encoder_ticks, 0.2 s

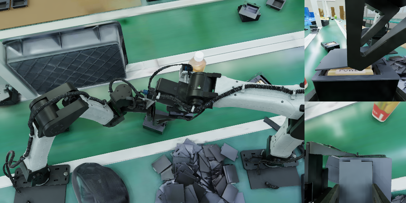R joints 71 101 92 -69 23 77, 182 -93 172, 43 4 -90, -12 -99 -11, 45. L joints -57 126 56 69 42 0, 187 -75 118, -16 -99 -1, -99 16 1, 83. Camera -148 7 884, 43 -1 -90, -7 -100 -2
2857,3196,3093,1259,2309,2927,45,1403,3485,2690,2836,2525,2044,83

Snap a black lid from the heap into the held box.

2856,3187,3050,1294,2302,2927,37,1403,3484,2690,2836,2525,2045,60
